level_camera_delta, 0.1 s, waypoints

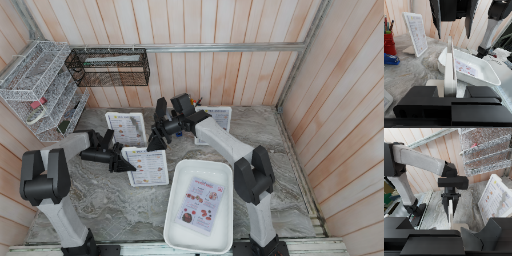R -163 647 445, -93 32 -17, -6 30 95, 55. L -250 766 411, 96 28 -1, 7 -29 -95, 13. Camera 877, -1 78 63, 100 1 0

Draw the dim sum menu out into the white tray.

R499499501500500501501 L500499500501499500487
